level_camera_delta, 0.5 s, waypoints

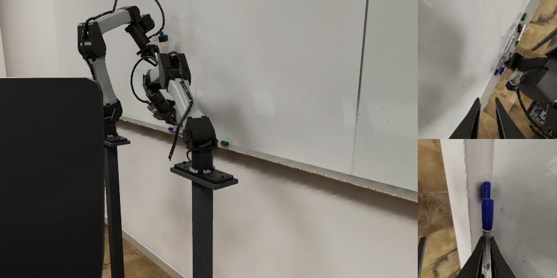R -156 273 1560, 40 75 52, 57 -65 50, 13. L -227 22 1625, 54 84 6, -35 28 -89, 26. Camera 330, 0 22 98, 100 0 0

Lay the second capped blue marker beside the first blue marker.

R500510500497498500487 L489514513498496506499
